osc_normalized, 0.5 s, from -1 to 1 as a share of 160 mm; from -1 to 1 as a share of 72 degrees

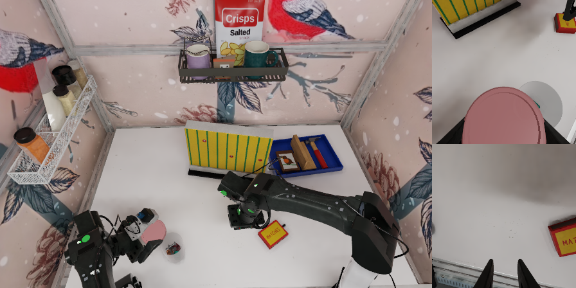R 202 -11 109, 4 15 -99, 13 -98 -14, 28. L 170 259 137, 51 -57 -65, -76 -64 -3, 74. Camera -121 64 888, 65 0 -76, -2 -100 -1

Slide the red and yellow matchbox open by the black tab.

[0.176, -0.650, -0.079, -0.024, 0.154, -0.540, 0.42, -0.016, -0.058, -0.004, -0.001, 0.000, -0.016, -0.25]
